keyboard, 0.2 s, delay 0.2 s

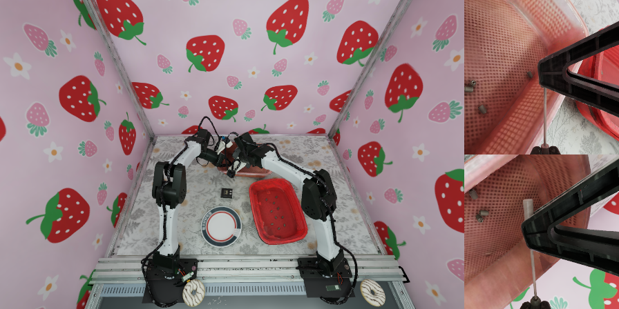R 31 730 585, -27 75 60, -75 -56 35, 6. L -12 756 556, 81 58 -2, 39 -56 -73, 4. Camera 878, 0 77 63, 100 0 0

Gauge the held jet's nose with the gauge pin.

R> d1 w1 x5 L> a5 f1 s4 k2 x4
